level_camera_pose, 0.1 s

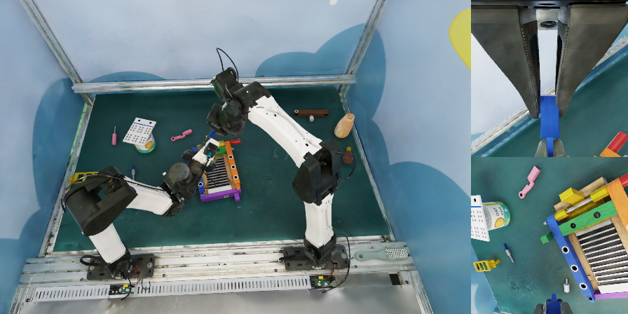R -64 710 552, -44 87 24, 83 49 -25, 11. L -86 736 532, 34 -9 94, 83 49 -25, 4. Camera 946, 0 84 54, 100 0 0
R484677388456587524583549475011 L479684383534491594583549475004

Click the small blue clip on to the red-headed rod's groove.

R484677388456587523583549474000 L478683383533490594584548476016
